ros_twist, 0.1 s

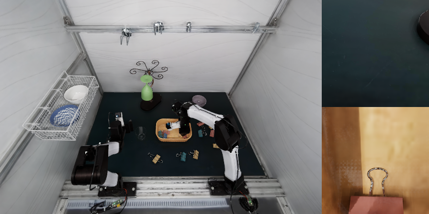R 327 -82 63, -4 -2 -100, 100 0 -4, 40. L 382 319 102, 91 5 -42, 8 -99 7, 88. Camera -133 78 880, 64 -1 -77, -1 -100 1

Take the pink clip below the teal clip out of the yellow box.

right_twist: {linear: {x: -0.012, y: -0.005, z: -0.020}, angular: {x: 0.02, y: -0.04, z: 0.01}}
right_gripper: {position: 0.040}
left_twist: {linear: {x: 0.000, y: 0.000, z: 0.000}, angular: {x: 0.00, y: 0.00, z: 0.00}}
left_gripper: {position: 0.088}
